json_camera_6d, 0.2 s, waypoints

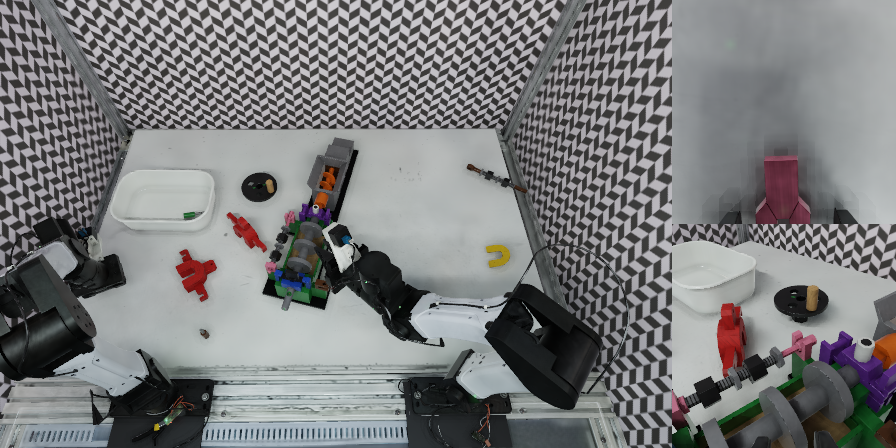R -26 51 835, -64 -49 59, 75 -56 35, 18. L -526 136 923, -11 30 95, 92 -34 21, 41. Camera 880, 1 -52 -85
{"right": {"position": [-0.026, 0.051, 0.835], "rotation": [-0.156, -0.670, -0.726, 0.751, -0.558, 0.353], "gripper": 0.018}, "left": {"position": [-0.526, 0.136, 0.923], "rotation": [-0.384, -0.892, 0.239, 0.917, -0.338, 0.209], "gripper": 0.041}}

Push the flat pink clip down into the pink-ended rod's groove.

{"right": {"position": [-0.026, 0.050, 0.835], "rotation": [-0.156, -0.670, -0.726, 0.751, -0.557, 0.353], "gripper": 0.017}, "left": {"position": [-0.526, 0.136, 0.924], "rotation": [-0.383, -0.892, 0.238, 0.917, -0.338, 0.209], "gripper": 0.037}}
